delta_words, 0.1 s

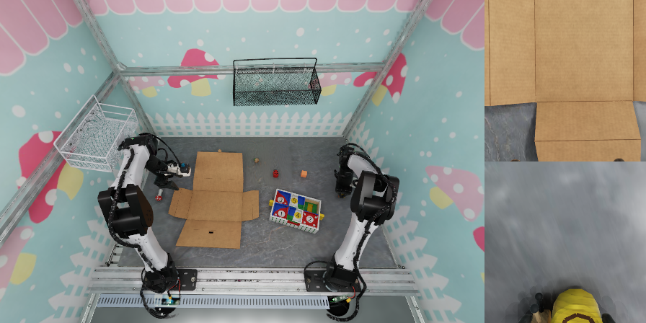R 471 861 450, 23 97 -12, -37 -3 -93, 43. L -279 730 432, 42 91 -2, -6 1 -100, 57. Camera 881, -1 80 59, 100 1 0

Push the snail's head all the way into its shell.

R up 2 away 4 tipaway 2 tipright 1 close 5 L right 0 close 1
